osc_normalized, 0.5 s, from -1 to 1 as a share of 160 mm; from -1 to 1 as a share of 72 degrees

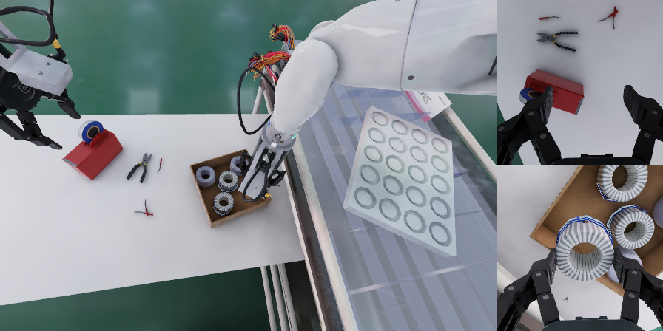R 406 -139 121, 2 3 -100, 52 85 3, 62. L 458 294 287, -3 -17 -98, -98 17 0, 77. Camera 147 -4 717, 46 -18 -87, -9 -98 15

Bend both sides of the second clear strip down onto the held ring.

[-0.014, 0.019, -0.185, -0.001, 0.001, 0.002, 0.08, 0.000, 0.000, 0.000, 0.000, 0.000, 0.000, -0.58]
